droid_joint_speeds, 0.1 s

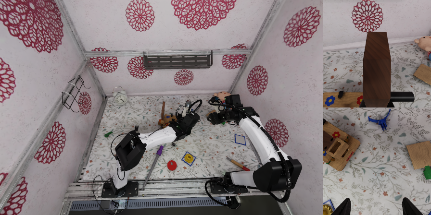R joints 4 77 73 -54 -11 -14, 333 -251 228, 52 22 -83, 36 -93 -2, 60. L joints -58 113 86 1 -42 -20, 383 -98 230, 92 -22 -32, -22 -98 2, 14. Camera -133 65 891, 64 -1 -77, -3 -100 -1

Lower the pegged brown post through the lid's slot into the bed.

[0.00, 0.00, 0.00, 0.00, 0.00, 0.00, 0.38, 0.00, 0.00, 0.00, 0.00, 0.00, 0.00, 1.00]
